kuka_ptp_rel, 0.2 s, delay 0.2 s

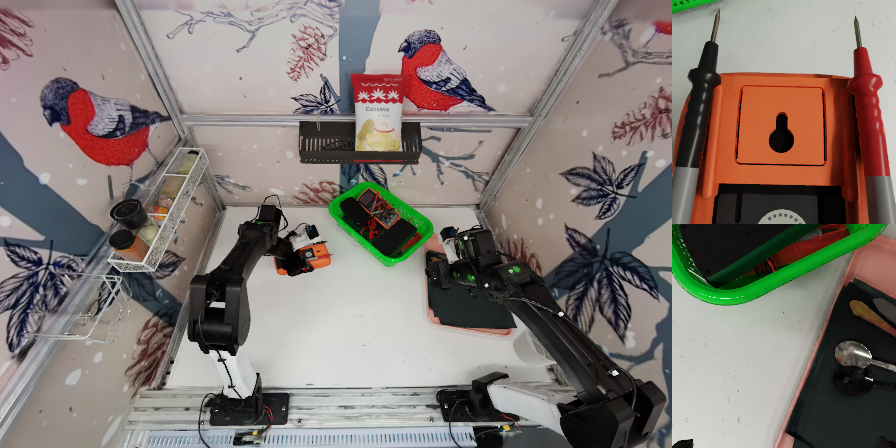R joints 17 69 65 -50 3 3, 306 -225 210, 56 13 -82, 22 -97 0, 79. L joints -5 105 83 -51 37 59, 389 172 138, 17 -60 -78, -94 -33 5, 81. Camera -91 91 887, 64 -2 -77, -1 -100 1

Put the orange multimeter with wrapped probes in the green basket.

R: PTP_REL {A1 -0.10, A2 0.26, A3 -0.06, A4 0.10, A5 -0.13, A6 -0.02}
R: GRIP(78.7)
L: PTP_REL {A1 -6.93, A2 4.08, A3 6.67, A4 4.12, A5 -5.27, A6 -10.12}
L: GRIP(39.6)
